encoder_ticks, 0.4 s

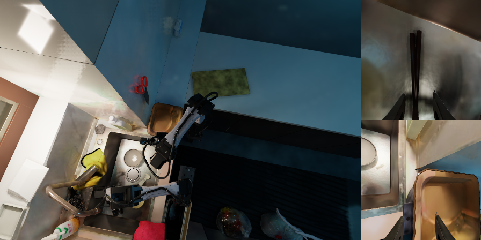R joints 62 92 74 -80 39 57, 208 -27 152, 49 -39 -78, 1 -89 46, 38. L joints 18 157 97 -25 -24 -92, 416 406 -193, -5 42 -90, 94 33 11, 35. Camera 55 106 1088, 6 -26 -96, -98 -21 0
2752,3096,2885,1133,2486,2699,38,2249,3835,3150,1765,1773,1005,35

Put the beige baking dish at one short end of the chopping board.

2742,3091,2827,1192,2488,2693,36,2250,3836,3154,1757,1778,1006,34
